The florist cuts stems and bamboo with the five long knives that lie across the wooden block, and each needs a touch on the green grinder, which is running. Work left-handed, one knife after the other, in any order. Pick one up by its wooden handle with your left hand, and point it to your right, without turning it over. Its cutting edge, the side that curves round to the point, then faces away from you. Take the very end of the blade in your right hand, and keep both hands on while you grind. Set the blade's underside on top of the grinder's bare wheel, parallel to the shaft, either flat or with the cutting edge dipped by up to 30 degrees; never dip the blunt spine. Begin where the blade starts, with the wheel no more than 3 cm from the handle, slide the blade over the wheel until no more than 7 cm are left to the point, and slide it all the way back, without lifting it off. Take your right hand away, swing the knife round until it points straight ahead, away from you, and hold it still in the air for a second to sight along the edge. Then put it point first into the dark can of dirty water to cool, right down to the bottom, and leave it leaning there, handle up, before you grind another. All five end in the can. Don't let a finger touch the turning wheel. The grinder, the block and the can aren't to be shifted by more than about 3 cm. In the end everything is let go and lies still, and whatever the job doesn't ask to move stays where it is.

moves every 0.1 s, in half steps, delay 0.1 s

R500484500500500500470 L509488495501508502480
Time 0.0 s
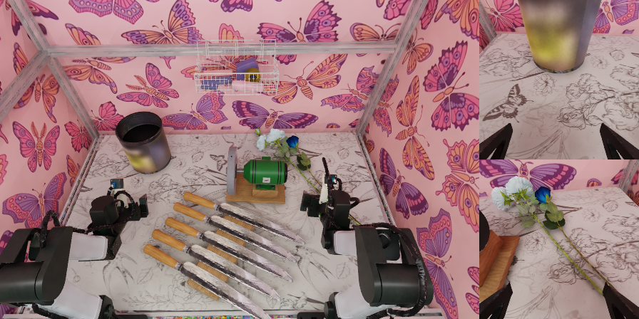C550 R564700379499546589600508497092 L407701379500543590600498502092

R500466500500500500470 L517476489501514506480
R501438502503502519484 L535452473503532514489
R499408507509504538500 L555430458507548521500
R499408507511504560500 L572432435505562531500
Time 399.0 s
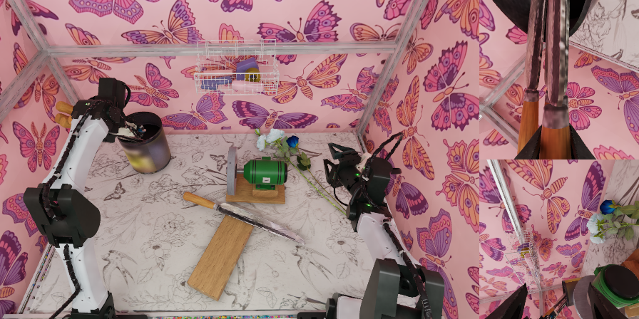C550 R563657387470517594499598482062 L386652408437564544495554416025

L503512494493502499490
L503512494493504499490
L503510494493504499490
L503510494493504499490
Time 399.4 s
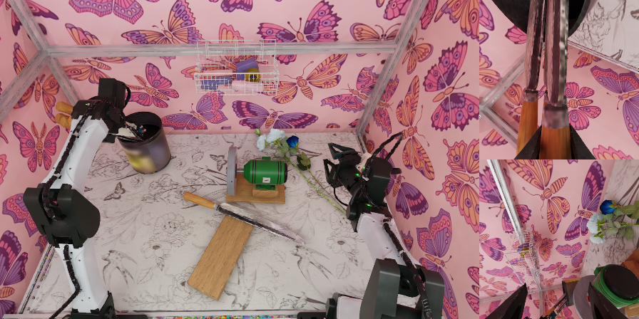C550 R563657387470517594499598482062 L386652407437564544496554416025

L502508495492502502490
L502508495492502502490
L502508495492502502490
L502508495492502502490
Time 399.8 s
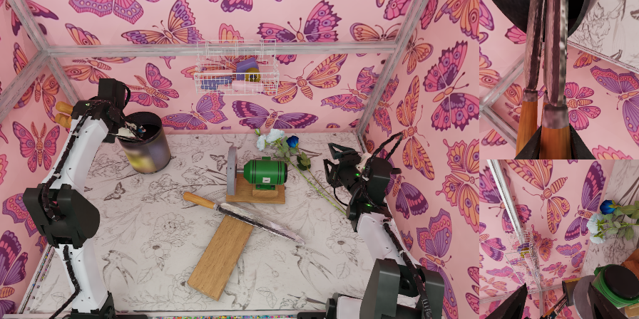C550 R563657387470517594499598482062 L386652407437564544496554416025

L502508495494502501490
L502506495494502501490
L501506497494502501490
L501506497494502501490
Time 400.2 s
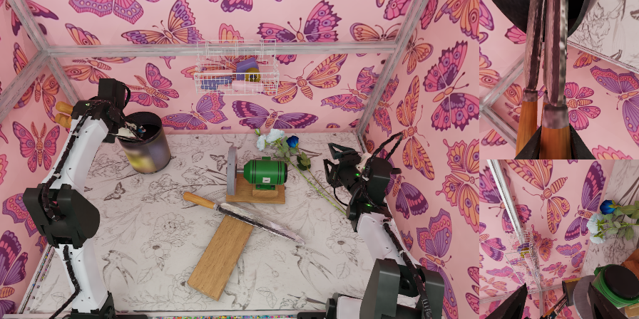C550 R563657387470517594499598482062 L386652407437564544496554416025

L501506497
L501506497
L499506498
L500506500
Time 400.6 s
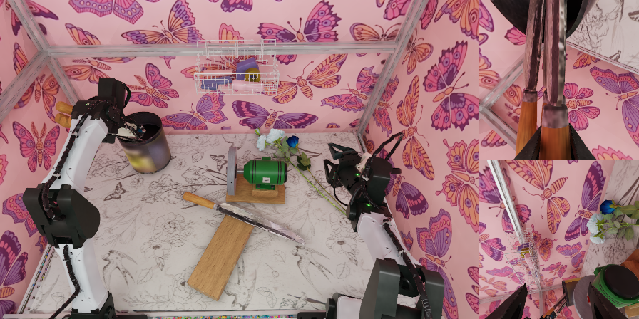C550 R563657387470517594499598482062 L386652407438565544496554416025

L500506500
L500506500
L499506498
L499506498
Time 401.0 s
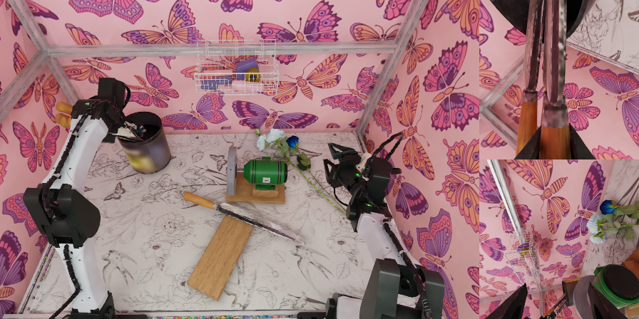C550 R563657387470517594499598482062 L387652407438565544496553416025

L499506498
L499506498
L500506500
L499506498
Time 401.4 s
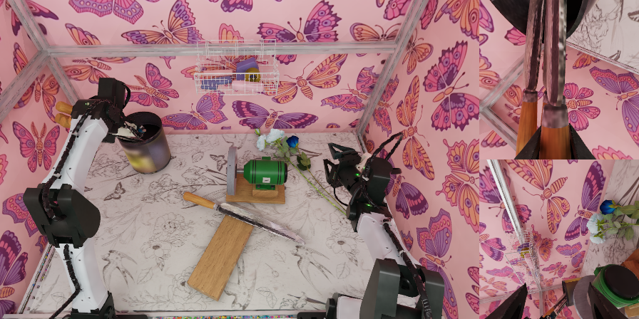C550 R563657387470517594499598482062 L387652407438565544496553416025

L499506498
L500506500
L499506498
L499506498
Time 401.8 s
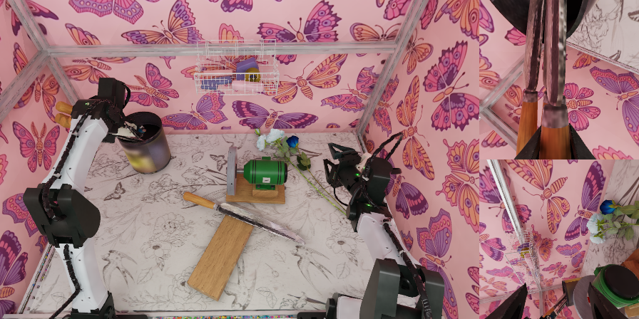C550 R563657387470517594499598482062 L387652407438565544496553416025

L499506498
L501506497
L501506497
L499506498
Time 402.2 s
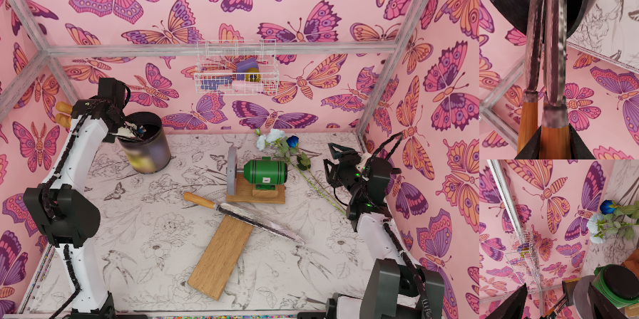C550 R563657387470517594499598482062 L387652407438565544495553415025

L501504497
L501504497
L501504497
L499504498
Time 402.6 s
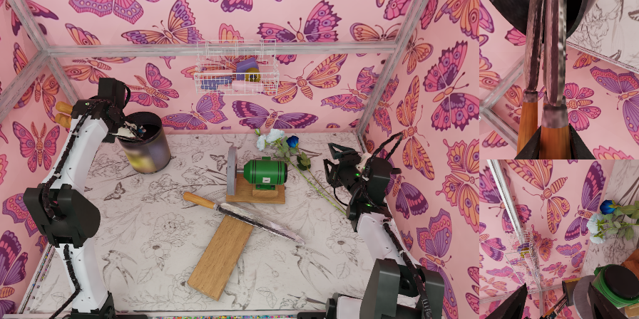C550 R563657387470517594499598482062 L386652407438565544495553415025

L501504497
L501504497
L501504497
L501504497
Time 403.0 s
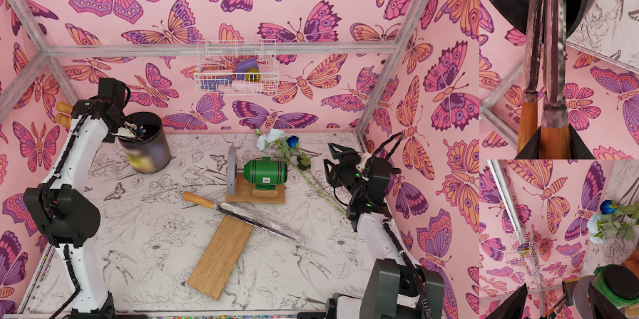C550 R563657387470517594499598482062 L386652407438565544495553415025

L501504497
hold
hold
hold
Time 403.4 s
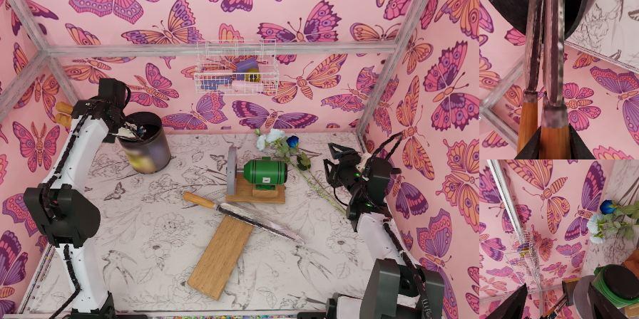C550 R563657387470517594499598482062 L387652407438565544495553415025

hold
hold
hold
hold
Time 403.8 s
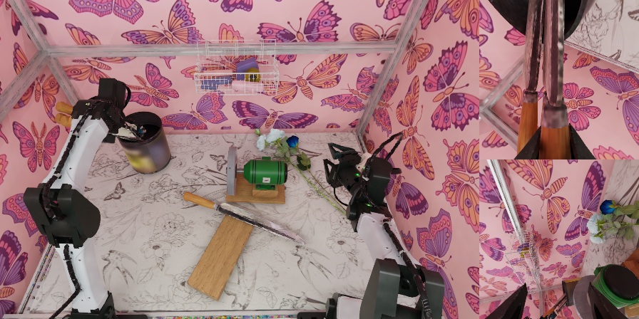C550 R563657387470517594499598482062 L386652407438565544495553415025

hold
hold
hold
hold
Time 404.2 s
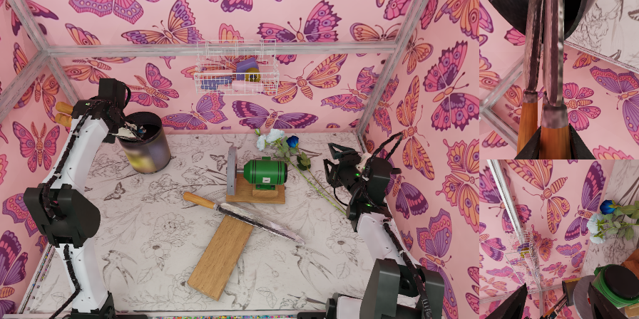C550 R563657387470517594499598482062 L386652407438565544495553415025

hold
hold
hold
hold
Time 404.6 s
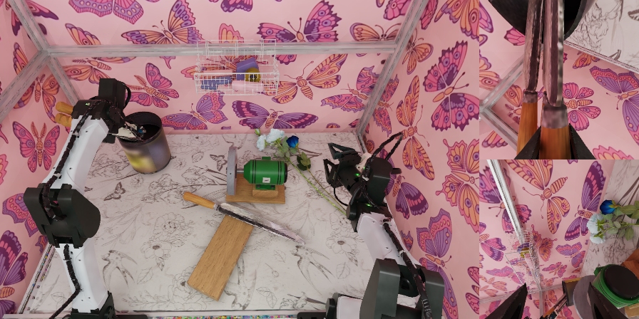C550 R563657387470517594499598482062 L386652407438565544495553415025

hold
hold
hold
hold
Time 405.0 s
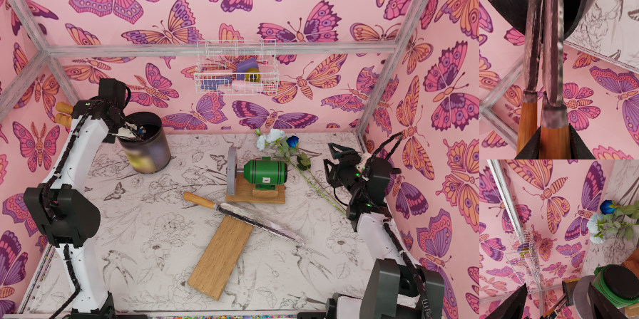C550 R563657387470517594499598482062 L386652407438565544496553415025

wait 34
L500500500500500500540
L500500500500500500540
L498494505506498499540
L492452536537490497510
L490442541543488496505
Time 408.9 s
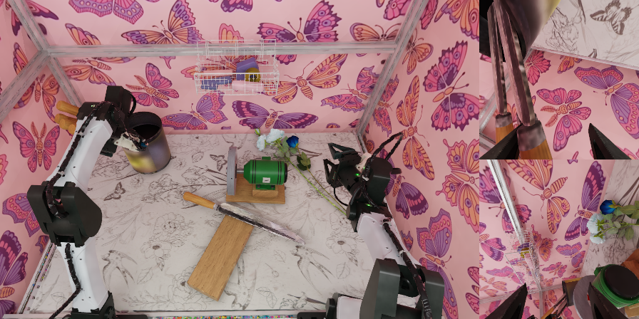C550 R563657387470517594499598482062 L388660401439572533490534407070

L491442543544490498500
L494444544544490498500
L493450539539492498500
L503444528533494499500
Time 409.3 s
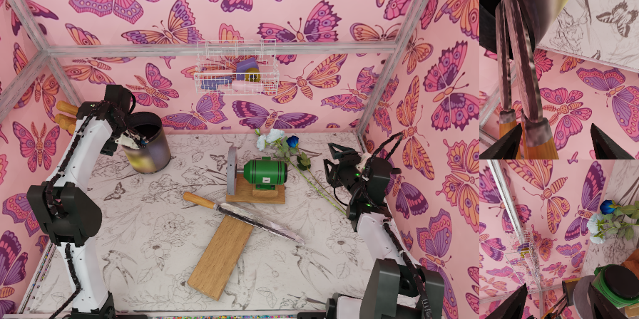C550 R563657387470517594499598482062 L388659403439571536492540408072

L515438515527496500500
L541434501527502495500
L564442489525508492500
L604468484529522478500
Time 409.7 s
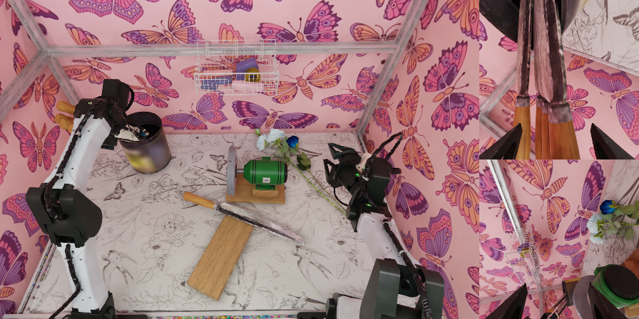C550 R563657387470517594499598482062 L389654405439568541495548412072

L630488486537532467500
L642516496542542456500
L646528512548546450500
L647542518551552446500
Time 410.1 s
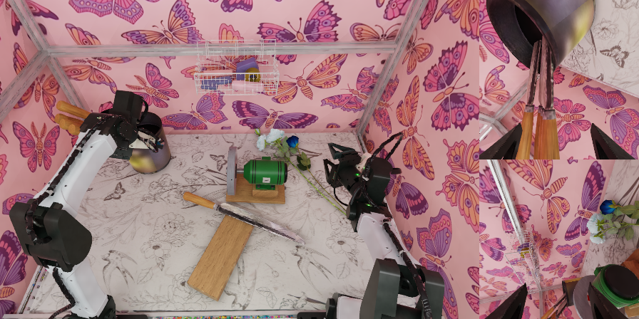C550 R563657387470517594499598482062 L408656397456571555489557418072

L651544518552556444500
L651544509554560443500
L652536502556562444500
L649532488555564445500
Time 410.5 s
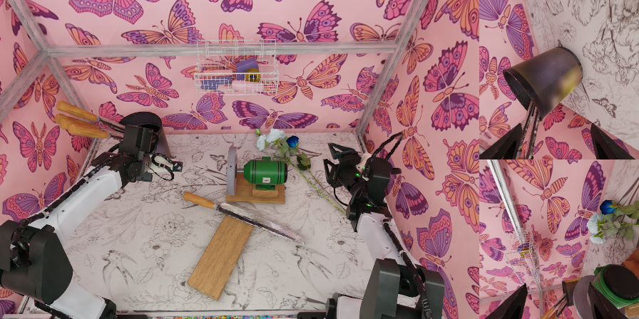C550 R563657387470517594499598482062 L426673391488571569486568428072

L646526478556568446500
L638520467555570449500
L632514454553572450500
L625508446551574455500
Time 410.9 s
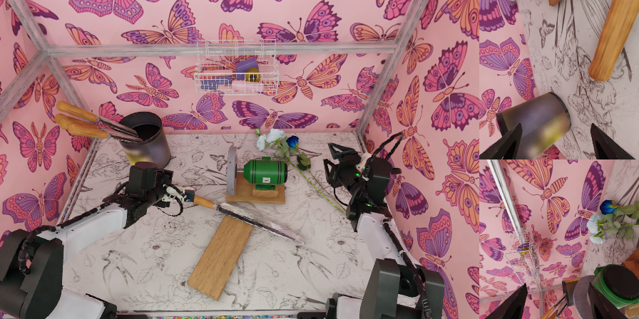C550 R563657387470517594499598482062 L443691382522563575486578439072

L621506442549574456500
L607512454544568464500
L593522463538560469500
L574504482535546477500
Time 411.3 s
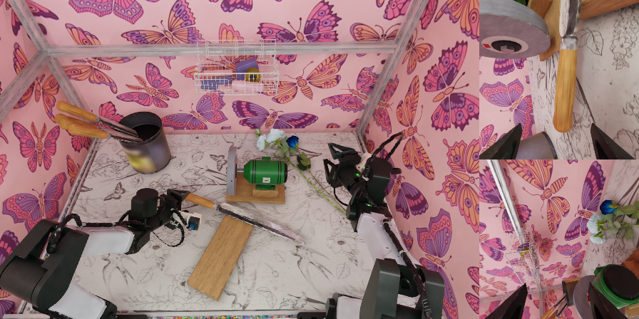C550 R563657387470517594499598482062 L456704372552551568485585449072

L560488494536534482500
L545466499533524485500
L531464500528518490500
L523466497523516492500
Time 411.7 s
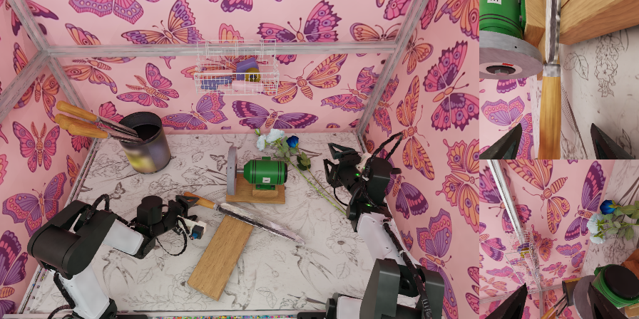C550 R563657387470517594499598482062 L462708371563543564485588456072

L520472494520514494500
L517478493516512496500
L514482493516510496500
L512484494513510495500
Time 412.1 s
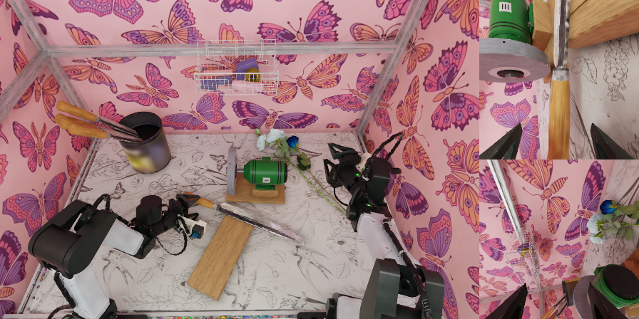C550 R563657387470517594499598482062 L464706371566539564486590460072

L508488494510506497500
L505488497508504498500
L503490501
L501494502
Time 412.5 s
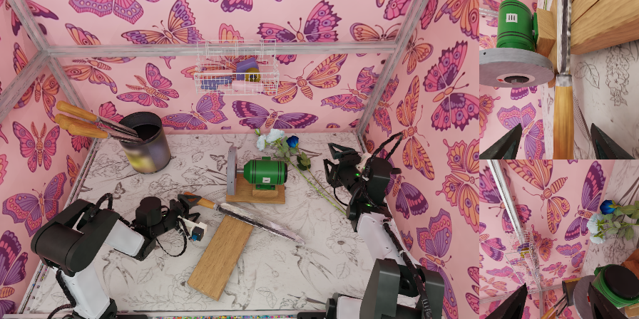C550 R563657387470517594499598482062 L465705371569535564486592465072

hold
hold
hold
hold
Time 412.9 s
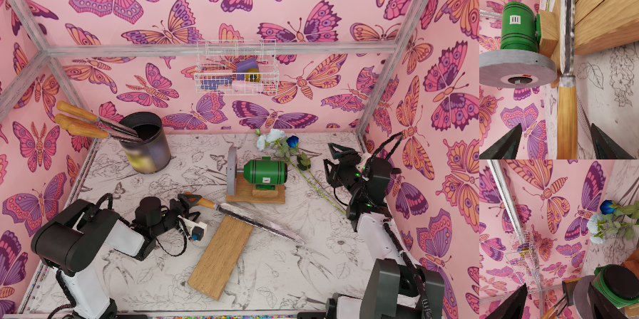C550 R563657387470517594499598482062 L465704371569534564486593466072

hold
hold
hold
hold
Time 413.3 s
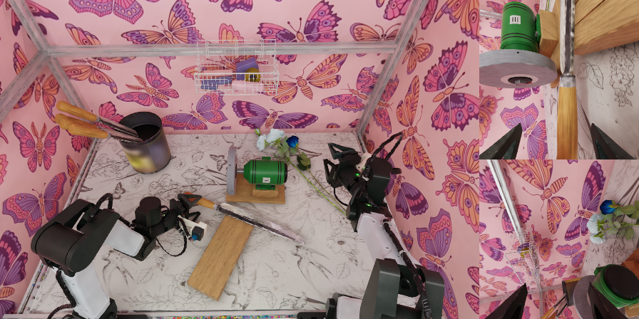C550 R563657387470517594499598482062 L465704371569534564486593466072

hold
hold
hold
hold
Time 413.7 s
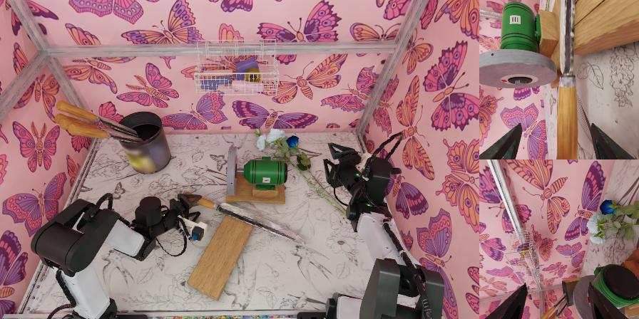C550 R563657387470517594499598482062 L465704371569534564486593466072

hold
hold
hold
hold
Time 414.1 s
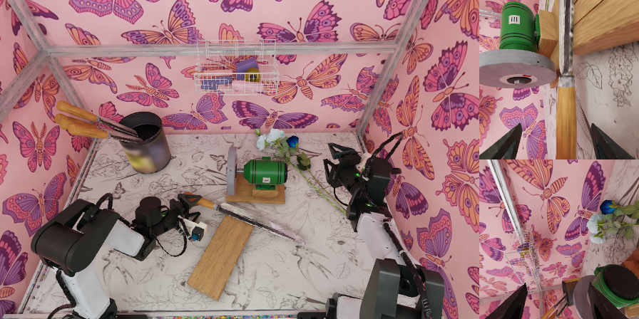C550 R563657387470517594499598482062 L465704371569534564486593465072

hold
hold
hold
hold
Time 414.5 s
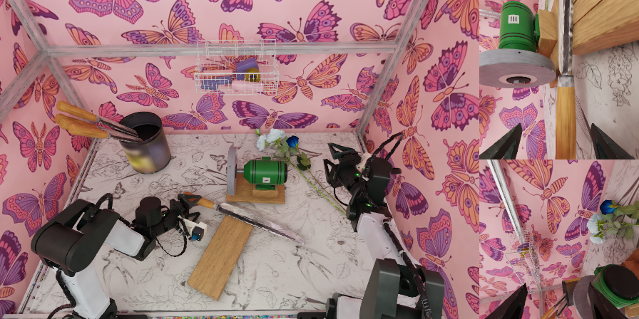C550 R563657387470517594499598482062 L465704371569535564485593465072

hold
hold
hold
hold
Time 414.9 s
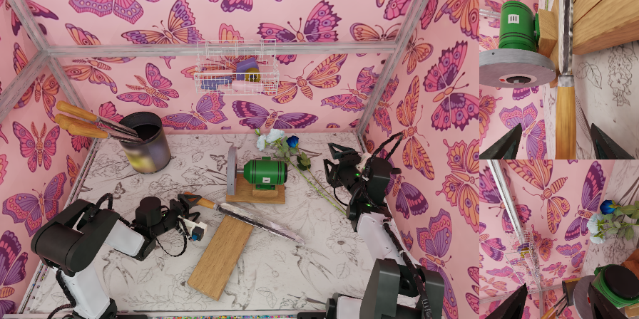C550 R563657387470517594499598482062 L465704371569535564485593465072

hold
hold
hold
hold
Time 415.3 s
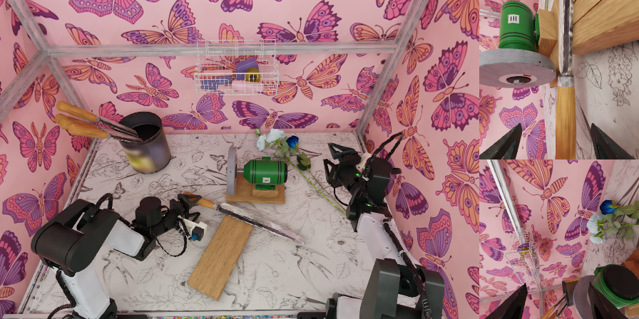C550 R563657387470517594499598482062 L465704371569535564485593465072

hold
hold
hold
hold
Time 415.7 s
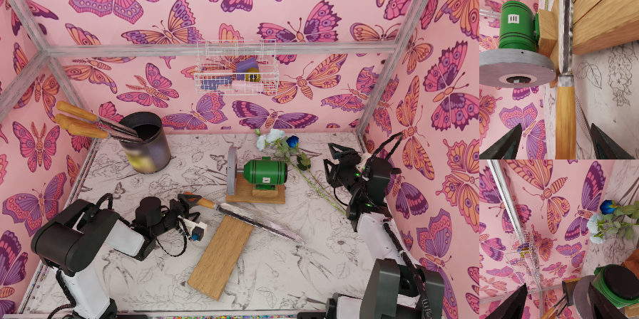C550 R563657387470517594499598482062 L465704371569535564485593465072

hold
hold
hold
hold
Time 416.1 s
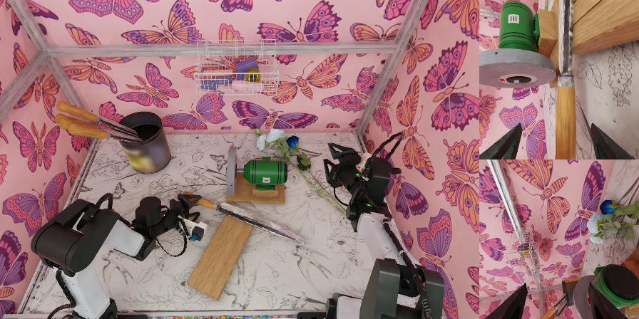C550 R563657387470517594499598482062 L465704371569535564486593465072

hold
hold
hold
hold
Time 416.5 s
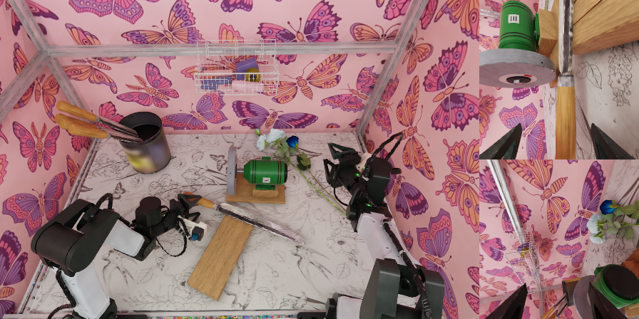C550 R563657387470517594499598482062 L465704371569535564486593465072

hold
hold
hold
hold
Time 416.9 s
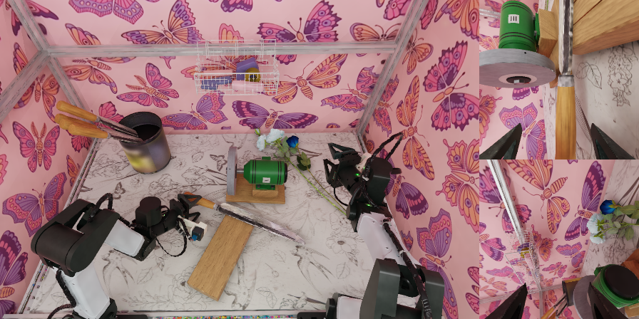C550 R563657387470517594499598482062 L465704371569535564486593465072

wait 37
L510502511500498500500
L522504520501496497500
L533508533501494497500
L536518535498494496500
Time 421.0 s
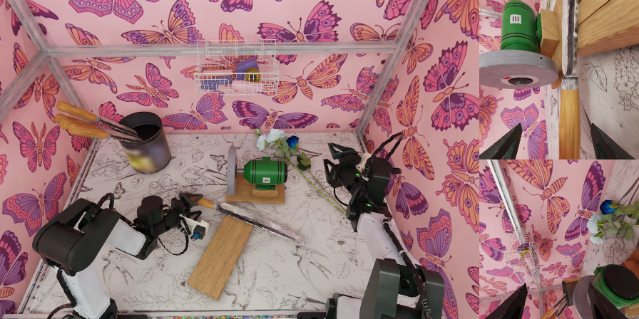C550 R563657387470517594499598482062 L467704372569534564486593466072

L535522536
L535520533
L530522527500500500500
L526522520499502503500
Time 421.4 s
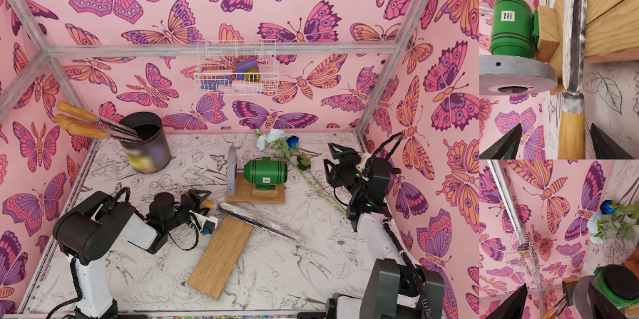C550 R563657387470517594499598482062 L473707377568534565487593465072

L514516513
L507514505
L502516499
L502518499
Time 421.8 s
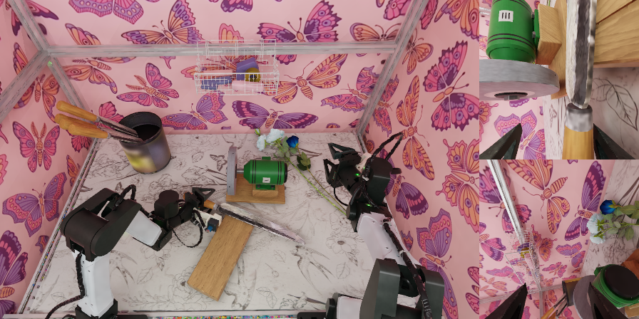C550 R563657387470517594499598482062 L476707379569533564487593466072

L502518499
L502518499
L502514499
L500506500
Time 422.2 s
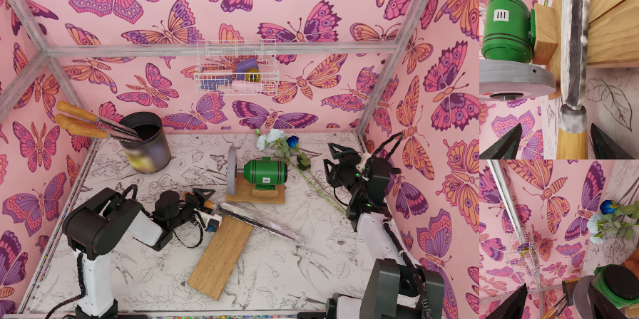C550 R563657387470517594499598482062 L476709379569535564487592464072

hold
hold
hold
hold
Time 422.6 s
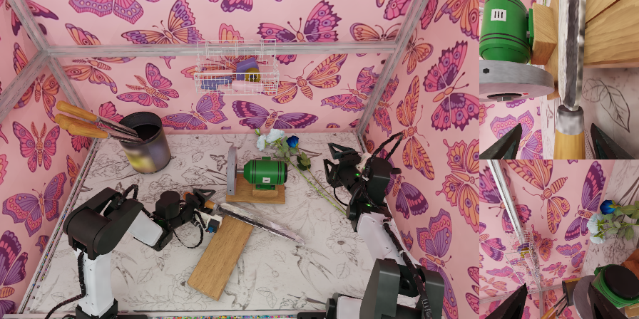C550 R563657387470517594499598482062 L476709379568535564486592464072

hold
hold
hold
hold
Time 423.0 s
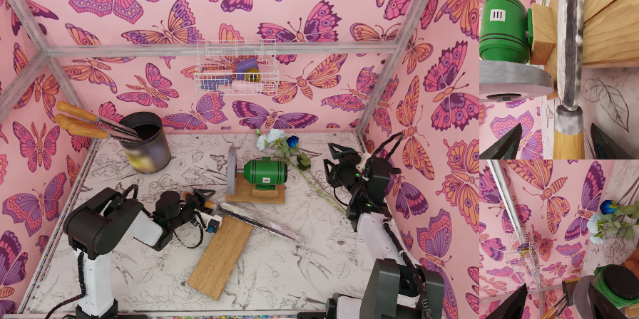C550 R563657387470517594499598482062 L476709379568535564486592464072

hold
hold
hold
hold
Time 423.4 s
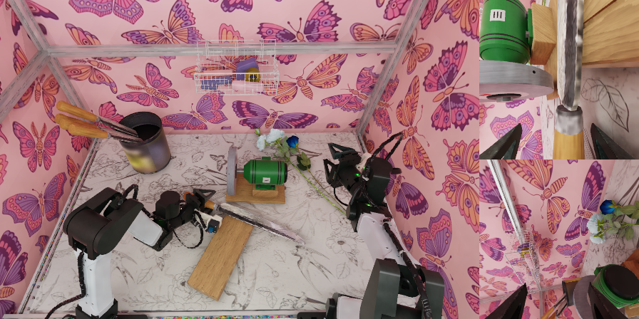C550 R563657387470517594499598482062 L476709379568535564486592464072

hold
hold
hold
hold
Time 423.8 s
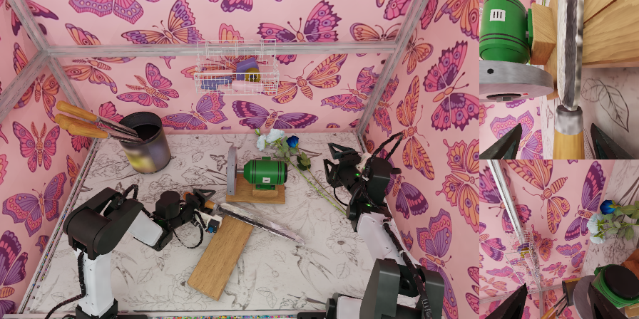C550 R563657387470517594499598482062 L476709379568535564486592464072

hold
hold
hold
hold
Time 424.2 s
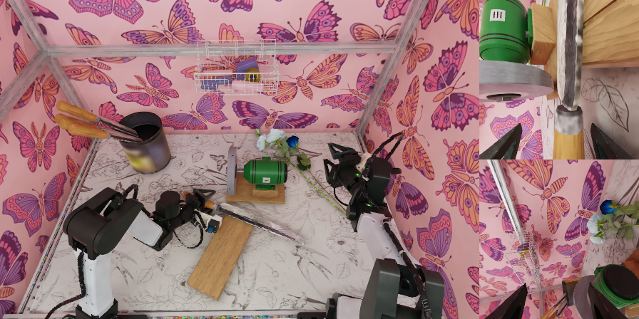C550 R563657387470517594499598482062 L476709379568535564486592464072

hold
hold
hold
hold
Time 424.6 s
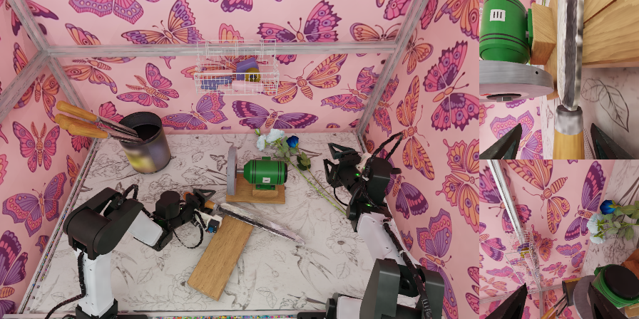C550 R563657387470517594499598482062 L476709379568535564486592464072

hold
hold
hold
hold
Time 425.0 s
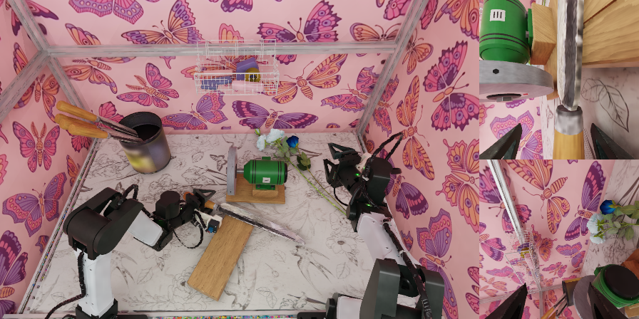C550 R563657387470517594499598482062 L476709379568535564486592464072

hold
hold
hold
hold
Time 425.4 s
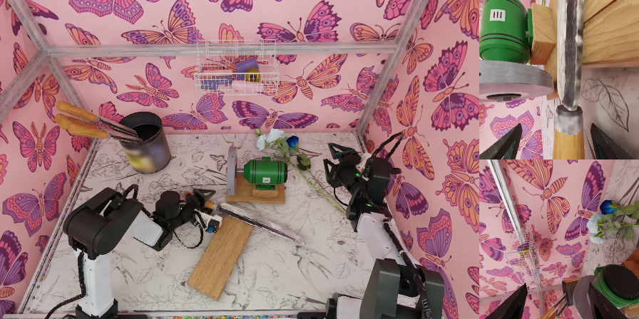C550 R563657387470517594499598482062 L476709379568535564486592464072

hold
hold
hold
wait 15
L499508498500500500476
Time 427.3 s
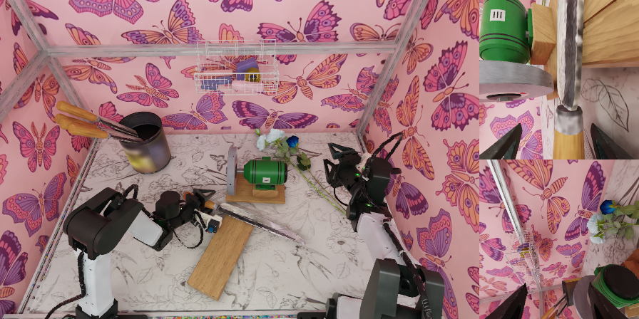C550 R563657387470517594499598482062 L476709379568535564486592464072

L499516494500500500476
L499516494500500500460
L497514495500500500460
L498508496502500499464
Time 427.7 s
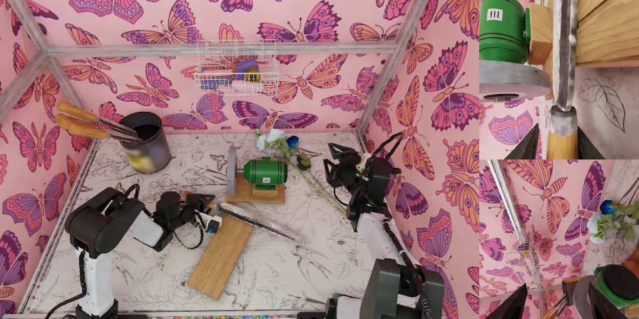C550 R563657387470517594499598482062 L476711379568536564486592464031

L500502496502500499476
L498502496502500499476
L498502496502500499476
L500488491496502488490
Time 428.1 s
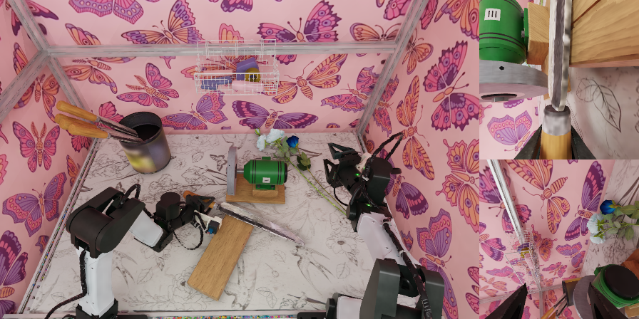C550 R563657387470517594499598482062 L475711379568536564486592464026

L501474484490502480490
L498448465485508472490
L500416448487516466490
L492390428493524474490
